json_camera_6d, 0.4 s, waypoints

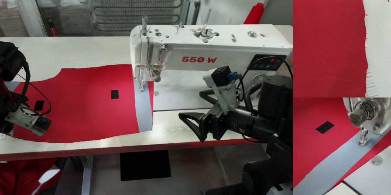R 116 19 504, -72 -25 65, 66 -54 52, 92. L -356 79 553, -19 61 77, -23 74 -64, 39. Camera 530, 6 -64 -76
{"right": {"position": [0.116, 0.019, 0.504], "rotation": [-0.226, -0.802, -0.552, 0.659, -0.543, 0.520], "gripper": 0.092}, "left": {"position": [-0.356, 0.079, 0.553], "rotation": [0.953, 0.301, 0.002, -0.232, 0.737, -0.635], "gripper": 0.039}}

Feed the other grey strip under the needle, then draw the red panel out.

{"right": {"position": [0.116, 0.019, 0.504], "rotation": [-0.224, -0.804, -0.551, 0.660, -0.541, 0.522], "gripper": 0.092}, "left": {"position": [-0.359, 0.102, 0.576], "rotation": [0.952, 0.306, 0.002, -0.230, 0.721, -0.653], "gripper": 0.040}}
